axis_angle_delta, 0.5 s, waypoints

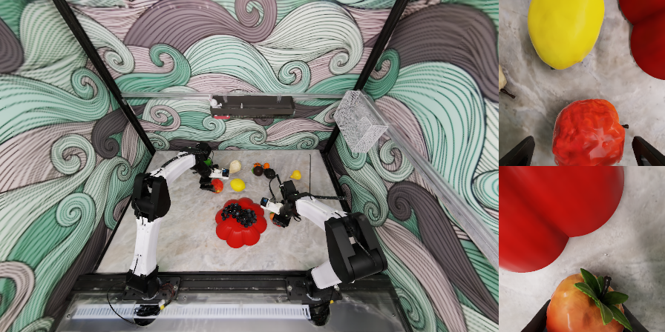R 274 -194 27, 15 25 -96, 90 -43 3, 55. L 452 115 61, 4 -34 -94, -99 11 -8, 93. Camera -58 -62 799, 65 0 -76, 0 -100 0

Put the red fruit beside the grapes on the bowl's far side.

right rotation: 0.23 0.20 0.95 0.7; gripper: 5.0
left position: -0.3 -0.2 -3.0; rotation: 0.31 0.95 -0.05 2.0; gripper: 9.4
